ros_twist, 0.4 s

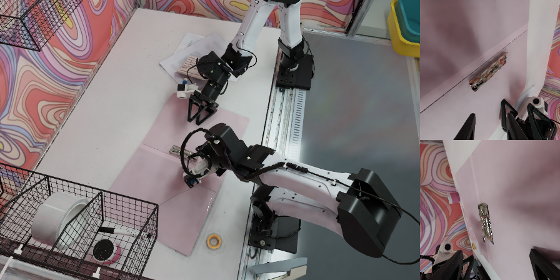R 284 60 47, 32 79 -52, -19 -48 -86, 76. L 222 189 73, 62 -34 -70, 62 -33 71, 35. Camera 101 560 810, 13 -49 -86, -97 -25 0

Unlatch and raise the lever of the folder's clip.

right_twist: {linear: {x: 0.000, y: 0.001, z: 0.001}, angular: {x: 0.00, y: -0.01, z: 0.01}}
right_gripper: {position: 0.076}
left_twist: {linear: {x: 0.001, y: 0.001, z: 0.001}, angular: {x: 0.00, y: 0.01, z: 0.00}}
left_gripper: {position: 0.036}
